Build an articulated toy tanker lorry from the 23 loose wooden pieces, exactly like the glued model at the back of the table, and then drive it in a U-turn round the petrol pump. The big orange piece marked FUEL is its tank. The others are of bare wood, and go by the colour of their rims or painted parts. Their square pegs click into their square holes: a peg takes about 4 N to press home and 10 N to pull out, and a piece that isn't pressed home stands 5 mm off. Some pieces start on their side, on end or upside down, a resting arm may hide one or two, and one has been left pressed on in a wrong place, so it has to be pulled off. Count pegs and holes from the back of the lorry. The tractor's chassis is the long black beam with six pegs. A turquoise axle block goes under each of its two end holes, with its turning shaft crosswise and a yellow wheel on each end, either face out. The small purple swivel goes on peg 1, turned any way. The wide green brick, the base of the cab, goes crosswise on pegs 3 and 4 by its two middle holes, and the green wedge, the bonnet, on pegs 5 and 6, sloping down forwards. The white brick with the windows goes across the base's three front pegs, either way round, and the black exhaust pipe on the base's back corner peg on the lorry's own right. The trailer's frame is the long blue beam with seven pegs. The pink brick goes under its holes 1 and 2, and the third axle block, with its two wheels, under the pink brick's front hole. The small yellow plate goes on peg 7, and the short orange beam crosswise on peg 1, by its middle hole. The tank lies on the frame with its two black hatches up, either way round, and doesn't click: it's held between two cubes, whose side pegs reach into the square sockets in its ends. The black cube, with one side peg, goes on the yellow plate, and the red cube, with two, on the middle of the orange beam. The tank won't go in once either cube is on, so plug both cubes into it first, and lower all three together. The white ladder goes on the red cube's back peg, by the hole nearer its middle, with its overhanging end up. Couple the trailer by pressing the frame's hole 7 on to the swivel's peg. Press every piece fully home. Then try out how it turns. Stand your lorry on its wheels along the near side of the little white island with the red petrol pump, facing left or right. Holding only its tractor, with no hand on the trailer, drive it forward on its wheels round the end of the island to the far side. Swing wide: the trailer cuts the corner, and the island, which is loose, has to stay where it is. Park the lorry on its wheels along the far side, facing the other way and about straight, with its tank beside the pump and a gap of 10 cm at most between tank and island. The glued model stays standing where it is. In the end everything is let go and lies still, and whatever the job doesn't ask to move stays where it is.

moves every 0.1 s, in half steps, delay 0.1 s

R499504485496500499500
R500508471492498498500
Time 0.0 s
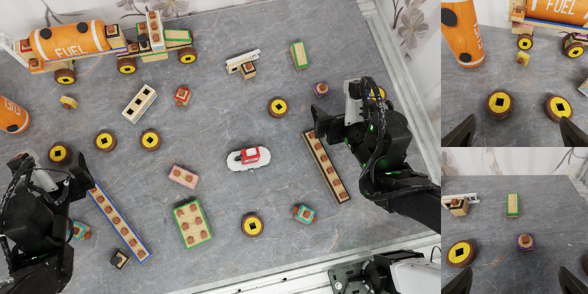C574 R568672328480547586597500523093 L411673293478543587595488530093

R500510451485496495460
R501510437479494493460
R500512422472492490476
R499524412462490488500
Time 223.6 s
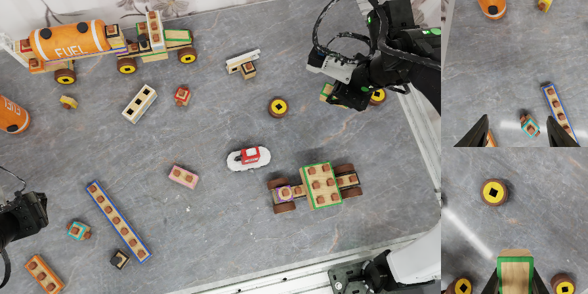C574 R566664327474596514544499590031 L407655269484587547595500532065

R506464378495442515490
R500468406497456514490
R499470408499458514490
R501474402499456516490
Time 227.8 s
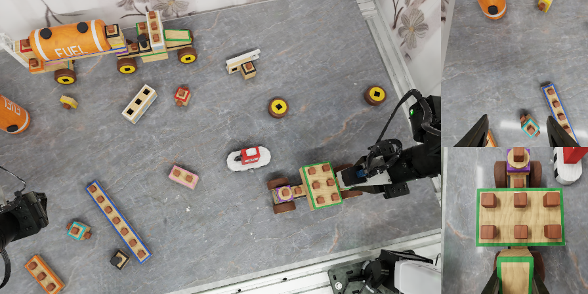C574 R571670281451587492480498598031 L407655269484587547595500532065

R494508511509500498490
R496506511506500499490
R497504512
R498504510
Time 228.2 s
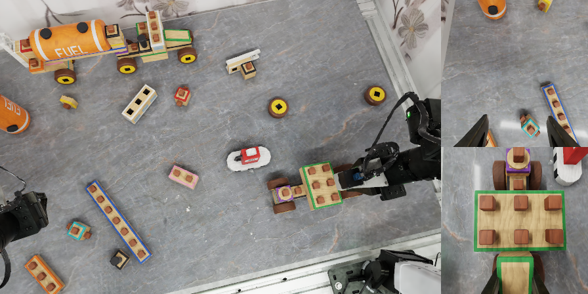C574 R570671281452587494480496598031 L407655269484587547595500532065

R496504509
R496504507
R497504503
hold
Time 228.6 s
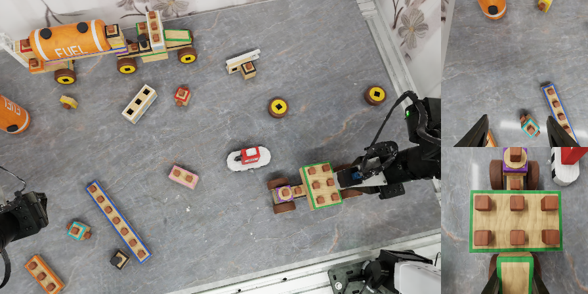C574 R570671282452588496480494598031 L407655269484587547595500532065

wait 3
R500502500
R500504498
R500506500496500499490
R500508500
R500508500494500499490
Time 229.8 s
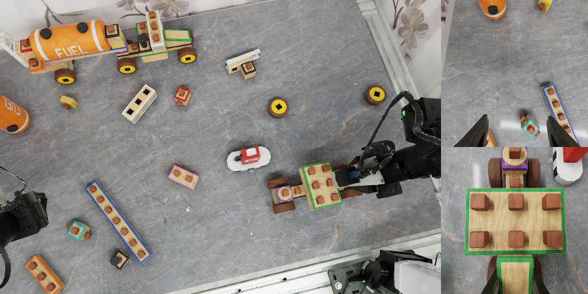C574 R569673282452587493480496598031 L407655269484587547595500532065

hold
R506500501
R506502501
R506500501
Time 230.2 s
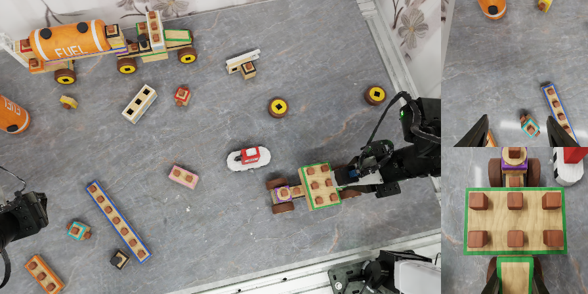C574 R569673282451587492480497598031 L407655269484587547595500532065

R506500501
R506500501
R506500501
R506500501
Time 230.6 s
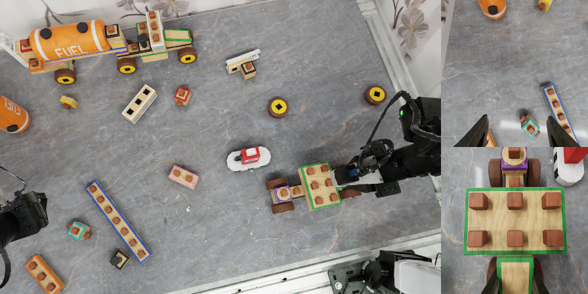C574 R569673282450586492480498598031 L407655269484587547595500532065

R506500501
R504500501
hold
hold
hold
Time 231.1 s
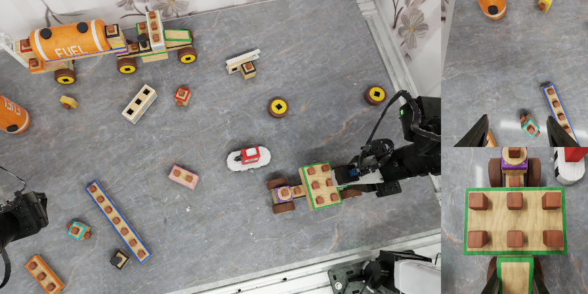C574 R569673282451587492480498598031 L407655269484587547595500532065

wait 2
R505510497499500496490
R509520496497500493490
R513528495496500491490
R518536492494498489490
R518540492495498487490
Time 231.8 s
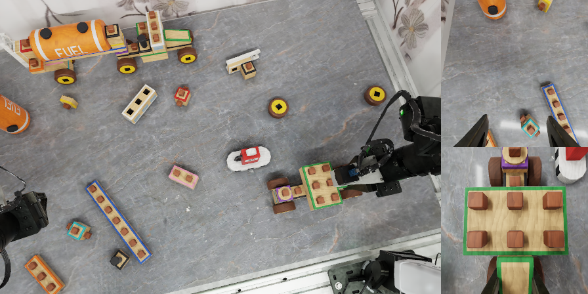C574 R569674282452587491480499598031 L407655269484587547595500532065

R521544490495498485490
R521540490495498485490
R521536490495498485490
R516524493498500489490
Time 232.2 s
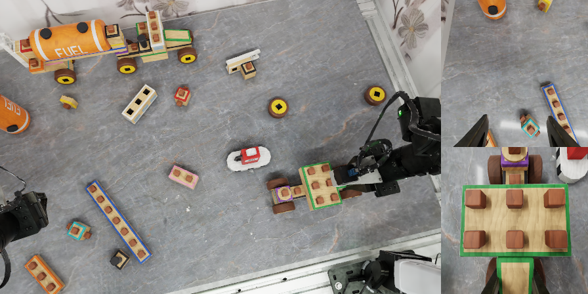C574 R569675282451587491480499598031 L407655269484587547595500532065

R509512498499500496490
R502504498500502498490
R498496502502502502490
R498496500
R500498500
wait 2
R498498500502500500517
R498498500502500500517
R498498500502500500515
hold
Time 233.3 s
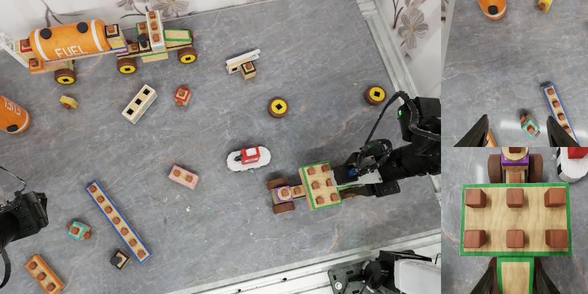C574 R569675282452587491480499598046 L407655269484587547595500532065

R498498500
R498498500
R500492500
R502484500
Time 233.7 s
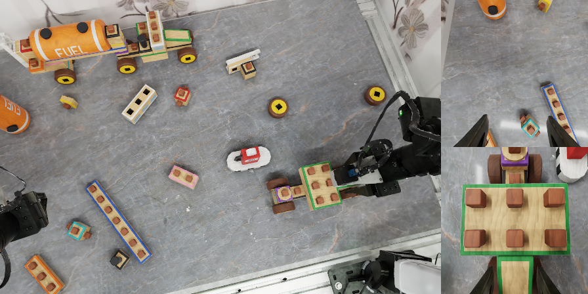C574 R569674282452587491480499598046 L407655269484587547595500532065

R506472501
R508460502
R509456504
R508458500
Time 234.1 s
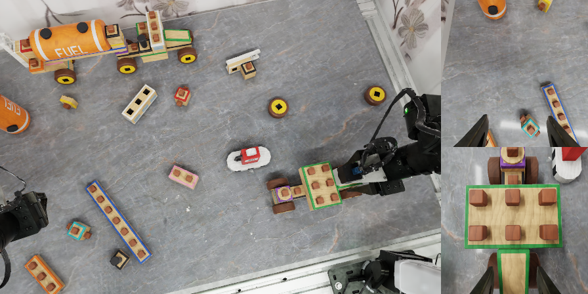C574 R570671283452587493481498598046 L407655269484587547595500532065

R505472495
R502482492
R500490492
R499490496
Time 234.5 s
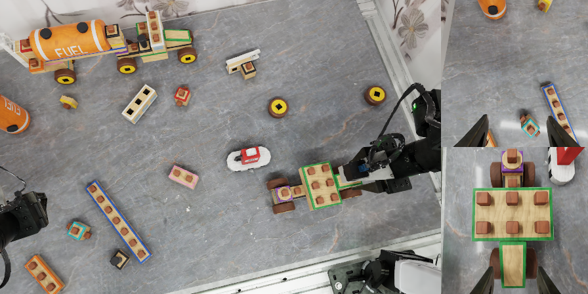C574 R571668283451587492480498598046 L407655269484587547595500532065

R500492498
R500492500
R500494500
R500494502
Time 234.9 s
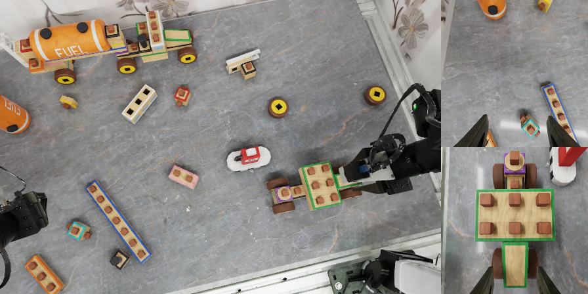C574 R571667282451587491480499598046 L407655269484587547595500532065

hold
hold
hold
hold
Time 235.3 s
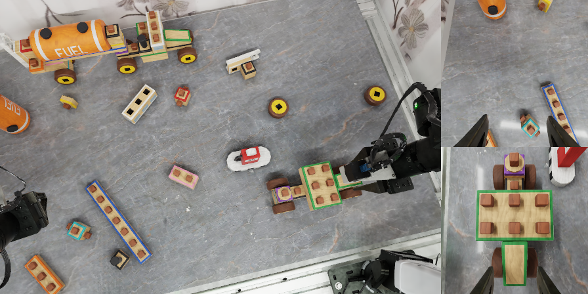C574 R571667282451587491480498598046 L407655269484587547595500532065

hold
R502492500500504498500 L510508490500506500500
R505484503499508496500 L521516480498512500500
R509478508497518493500 L536526467496522499500
R512476511494526489500 L547530461496530499500
R513482515493536486500 L559532455496540499486
R514486521491544484500 L566536451494548499486
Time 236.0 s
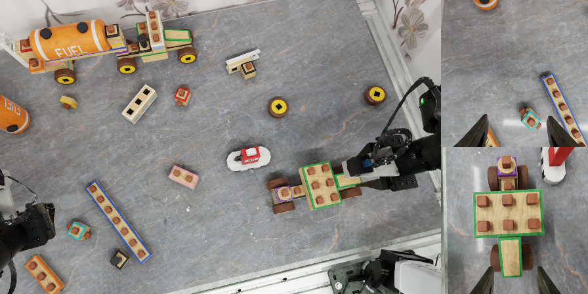C574 R572663284453588495486498599046 L411658264487587547597501524062

R515492526492550482500 L569536447495554497491
R516494532494552482500 L571536448495558497500
R512496537497554483500 L571534446495560495500
R512496541499554484500 L571534446497560495500
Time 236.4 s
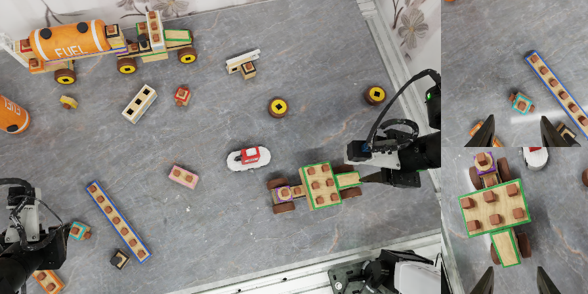C574 R574661287459591501508503600046 L419663256497588547600502502051

R511496545503556484500 L571532444497562493500
R510496547505558487500 L574534440499562494500
R510496547506558489500 L574532440500560492500
R510496547508558490500 L575534438502558490500
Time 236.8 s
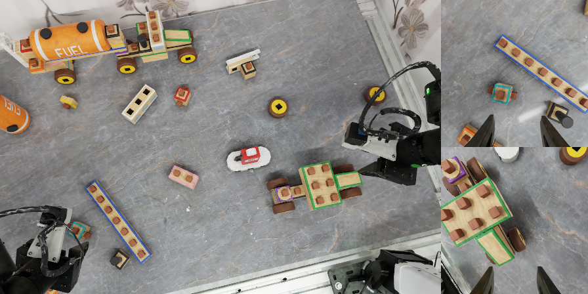C574 R576660290467594508533503594046 L427668249510589545597503474051

R510496547510558492500 L574534440502554490500
R511496545511558494500 L572536442502550490500
R511498545513558497500 L565542455502542490500
R509500543513558497500 L559548466500536490500
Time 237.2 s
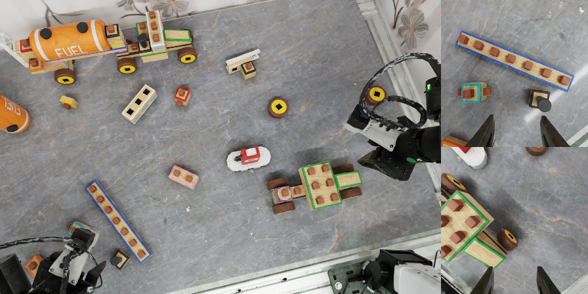C574 R578659294474595518556500583046 L435673241520588544588504452051

R509500543513558499500 L545546481500526490500
R509500545514558501500 L531538497502516490500
R510498547518558504500 L519518508506508493500
R510496547518558504500 L514508509506506493500
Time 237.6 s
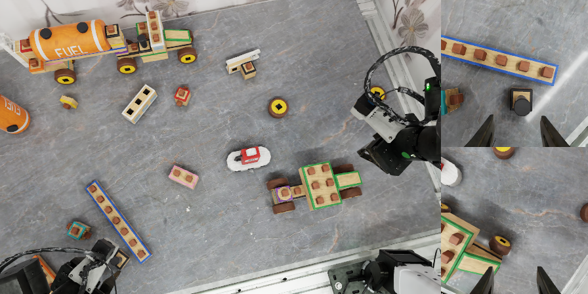C574 R579658298480594526576497566046 L441680237526588540582501443051

R510494549519558506500 L513502507504504493500
R511490554521558509500 L514502501502504492500
R511490552523554509500 L515504497500504492500
R509490551523548509500 L515504495498504491500
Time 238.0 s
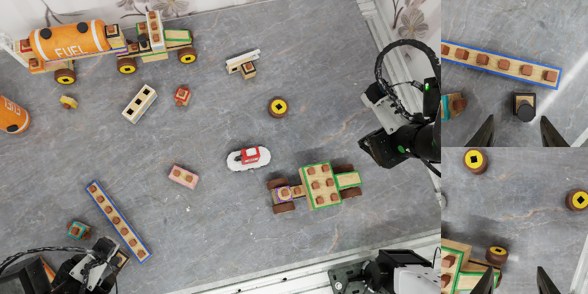C574 R580658301486593535590497544046 L441680239526587542581503442051

R505490544519536506500 L513502497497502493500
R505490542519530506500 L509500498
R506490540519528506500 L506500499
R504490538518524504500
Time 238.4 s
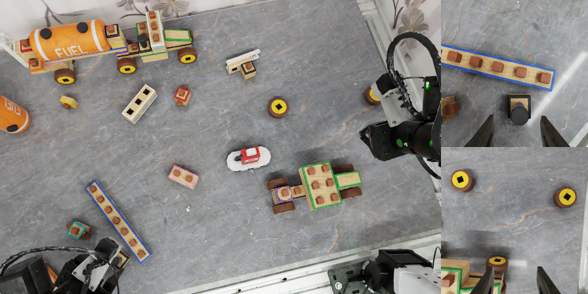C574 R581657305490591541596499528046 L442681239530586541580501440051

R504490538518524504500
R504490538518522504500
R503490535516516503500
R502492531514512501500
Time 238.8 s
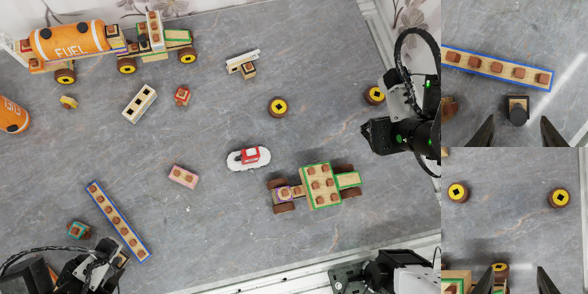C574 R582656307492589544598500518046 L443681238530586541581500441051

R500494527514508501500
R500494527513506499500
R500496527513504499500
R501496525513504499500
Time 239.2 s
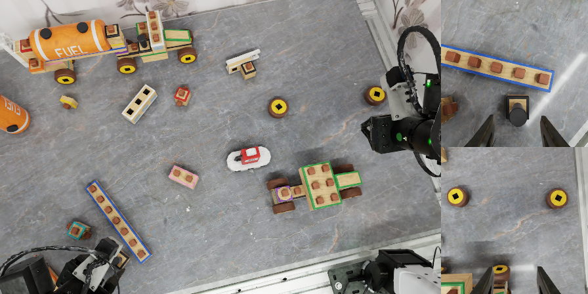C574 R582656307492589545599501516046 L443681238530586540581499441051

R499496522511502498500
R499498516508502500500
R499496512506502499500
R501500506
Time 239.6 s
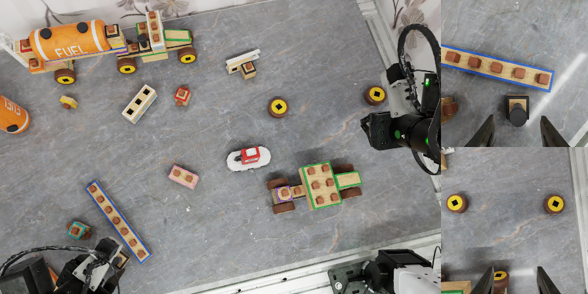C574 R582655310493587549599499515046 L443681238530586541581500441051

hold
hold
hold
hold
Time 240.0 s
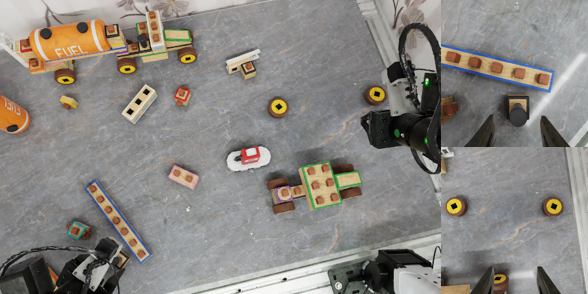C574 R582655310494586550599499514046 L443681238530586541581500441051

L500514502
L503524505
L503526505
L501522506
L498518510
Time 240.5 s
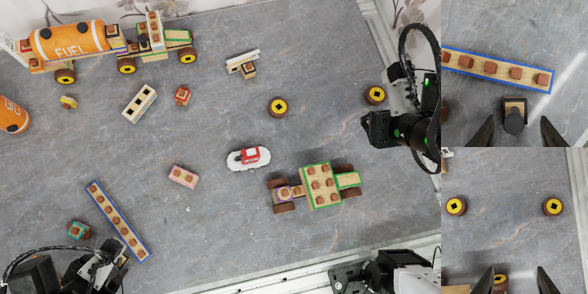C574 R582655310494586550599499514046 L444684238531586540580499440051

L500518510
L500518508
L498518510
L498516510
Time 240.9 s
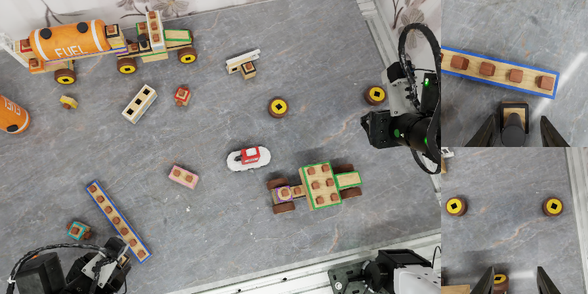C574 R582655310494586550599499514046 L444687239531586540580499440051

L498514508
L498506508
L497502505
L497500505
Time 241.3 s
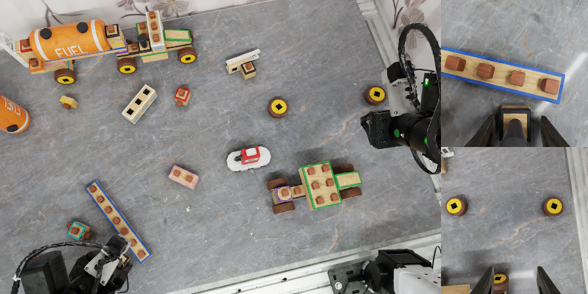C574 R582655310494586550599499514046 L444689240530586541580500440051

L498502502
hold
hold
L498502500500500500460
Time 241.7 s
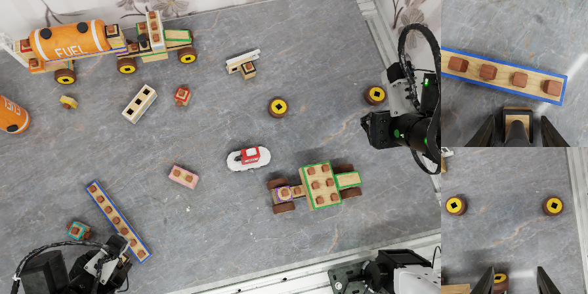C574 R582655310494586550599499514046 L444689240530586541581500441051

L498500500500500500460
L500500500500500500467
L500500500500502500470
L500500500500502500470
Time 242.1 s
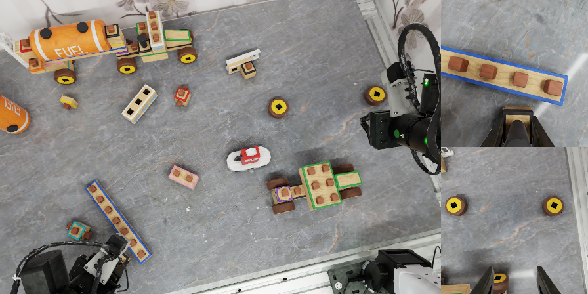C574 R582655310494586550599499514046 L444689240530586541581500441031

L500500500500500500470
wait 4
L500484500
L500468500
L522452505500504500490
L544438514500508500490
L568442519500510500490
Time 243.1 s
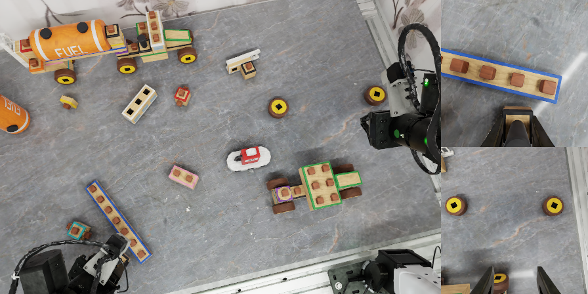C574 R582655310494586550599499514046 L446686240531587539579500438030

L571454521498504500490
L567466523496496499490
L565468532500494500490
L570462544504494499490
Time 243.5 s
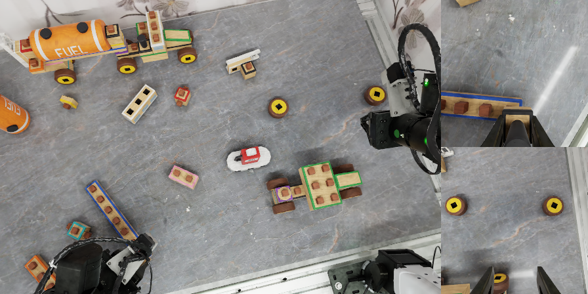C574 R582655310494586550599499514046 L459681241535588532570498429030

L577458551509498498490
L582456555511500496490
L584454555511502496490
L589452554511504494490
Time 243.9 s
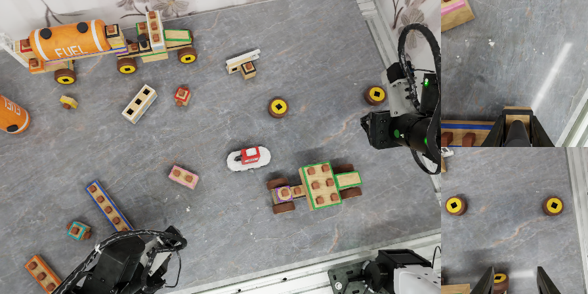C574 R582655310494586550599499514046 L471679244535590527566497425030

L591452552511506494490
L592456548511508494490
L591456544510510494490
L591456542510512494490
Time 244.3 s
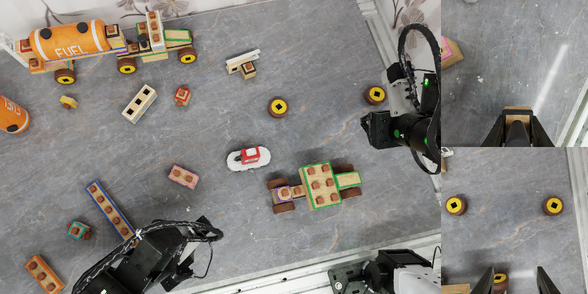C574 R582655310494586550599499514046 L485675249537589525560498420030

L593456543510514494490
L594456541509516496490
L594458539507516495490
L593458534507518495490
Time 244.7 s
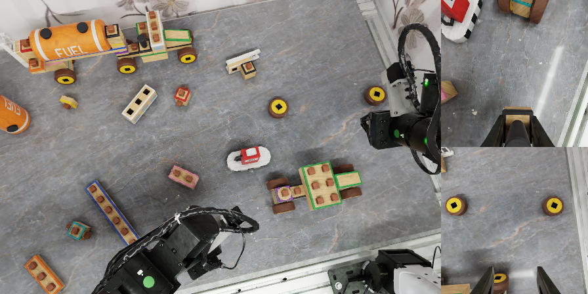C574 R582655310494586550599499514046 L499671254540589523553498415030

L590460530505518497490
L587462523502520498490
L588462521502520498490
L586464518500522498490
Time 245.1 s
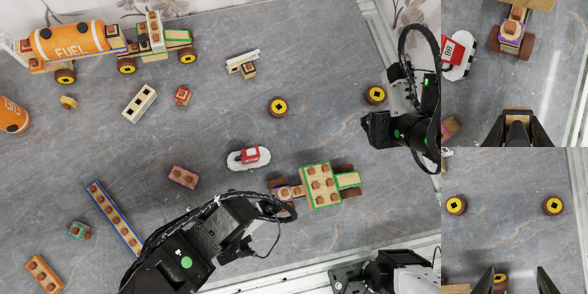C574 R582655310494586550599499514046 L513667260543588522545500411030

L587464515500522498490
L585466514500520500490
L585466512498520500490
L585468512498520500490
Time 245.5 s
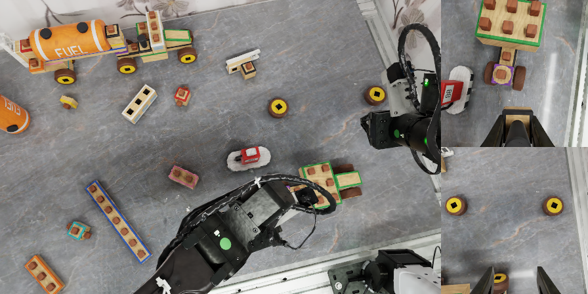C574 R582655310494586550599499514046 L528662264546587518536501407030

L583468512498518500490
L570474507498516502490
L565478504498516502490
L555482502496514501490
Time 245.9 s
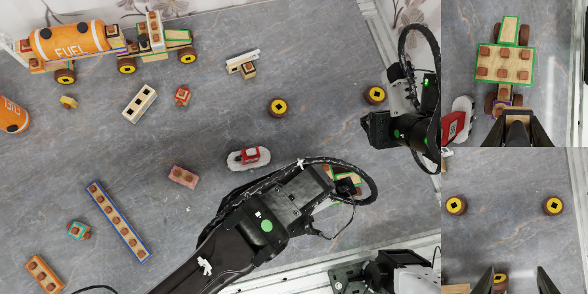C574 R582655310494586550599499514046 L541658269548586516529501404030

L551486501496512501490
L532490495495508503490
L526498493495508503490
L522504492496506501490
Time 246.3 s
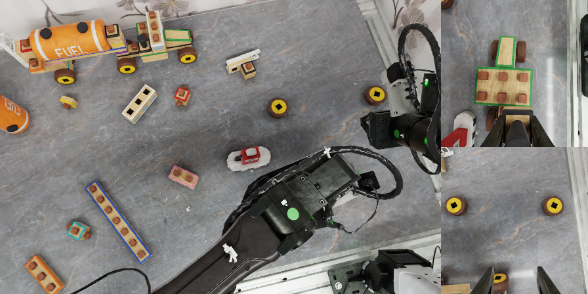C574 R582655310494586550599499514046 L549657271548587513525501403030

L525506497498506500490
L525506497498506500490
L523498497
L517498496
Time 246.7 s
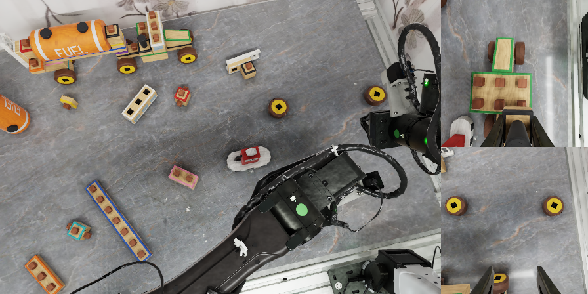C574 R582655310494586550599499514046 L551659271547587511523500403030

L512502492
L510508492
L510510492
L508510493
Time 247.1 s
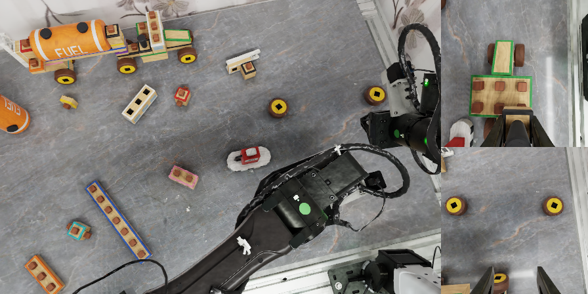C574 R582655310494586550599499514046 L552660271548587511523500403030

L508508493
L510504494
L510502494
L510500494
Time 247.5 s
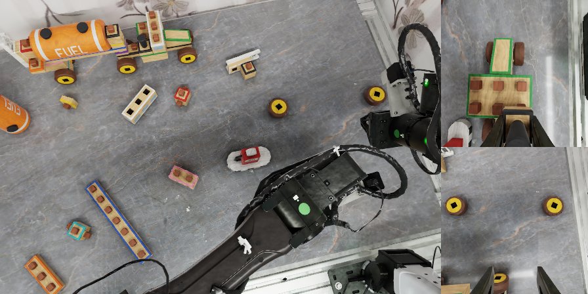C574 R582655310494586550599499514046 L552661271547587511523500403030

L510500494
L507500495
L505502495
L504502499
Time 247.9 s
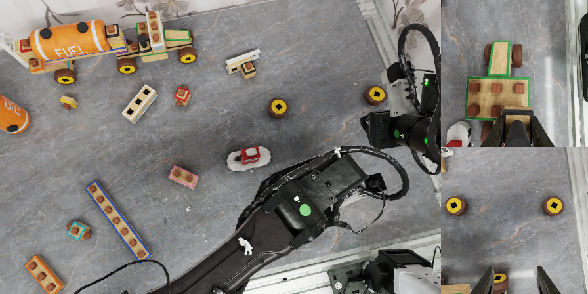C574 R582655310494586550599499514046 L553661270548587510522500402030

hold
hold
hold
hold
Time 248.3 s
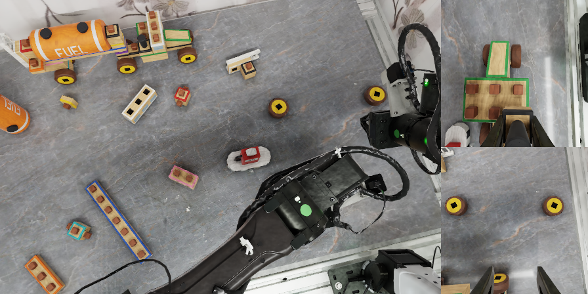C574 R582655310494586550599499514046 L553661270548587510521499402030

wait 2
L500502502
L500506502501500496490
L500510502
L498512502501500496490
hold
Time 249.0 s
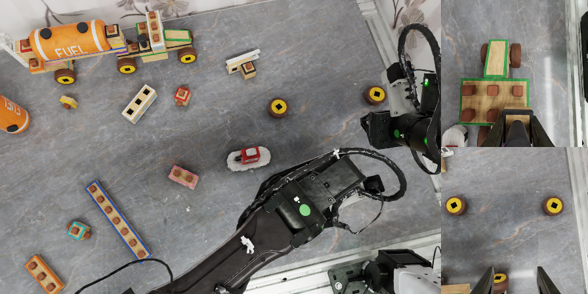C574 R582655310494586550599499514046 L554663270549587510521499402030

L497494503
L495494503
L495490503
L496490501
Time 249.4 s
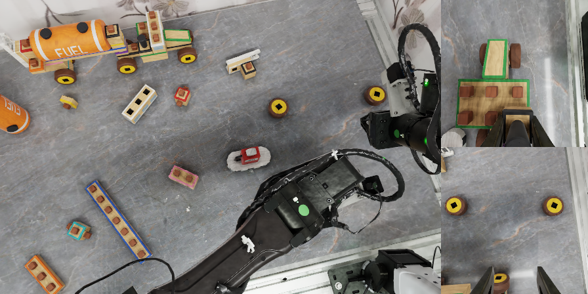C574 R582655310494586550599499514046 L554664270550586510521499402030

L496490499
L498488500
L498486500
L498484500
L498484500
L498488500
